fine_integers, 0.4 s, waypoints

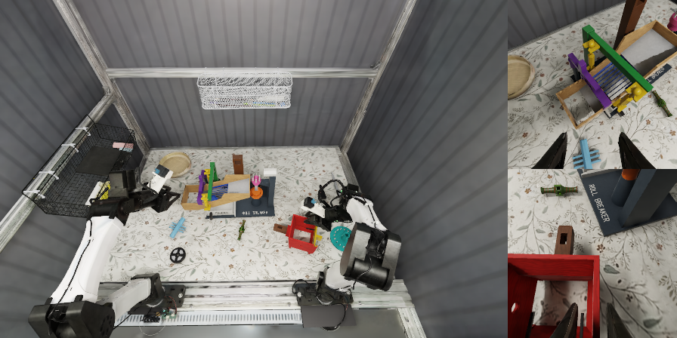R 251 -272 108, 20 68 -71, 96 -29 0, 26. L 299 246 240, 62 -45 -65, -58 -81 0, 47. Camera -119 -55 894, 63 0 -78, -1 -100 -1
25110,-27187,10793,-20428,-15204,-8454,2601,29892,24648,24005,25104,-8071,11565,4663

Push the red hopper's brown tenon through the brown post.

25945,-26040,9591,-20555,-15099,-8517,2588,29878,24634,24013,25038,-8194,11633,4637
